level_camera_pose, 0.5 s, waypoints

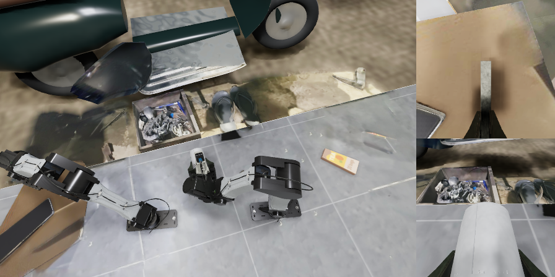R -49 900 372, -24 40 89, 96 0 27, 60. L -688 916 305, -31 94 11, 33 0 94, 10. Camera 973, -1 88 48, 100 1 0
R488725343476540589596500527060 L328729326469594511533500594010

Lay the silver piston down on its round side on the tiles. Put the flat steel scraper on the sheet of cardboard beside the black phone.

R488736343475535590596500527019 L328738326470595511533499594000
